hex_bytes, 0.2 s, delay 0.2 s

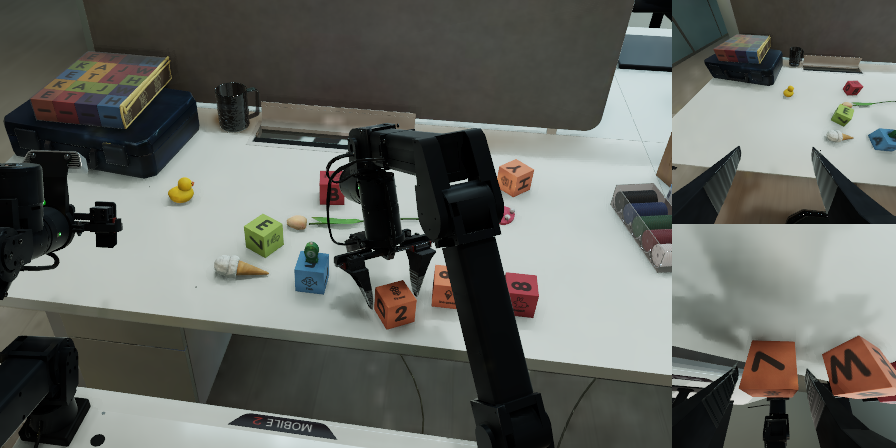R 89 723 749, 15 90 -40, 94 0 35, 74. L -366 566 749, 7 45 89, 100 0 -7, 75. Camera 762, 0 61 79, 100 0 0

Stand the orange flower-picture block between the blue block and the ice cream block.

7FF7FC80580080080031380080080080080080024F
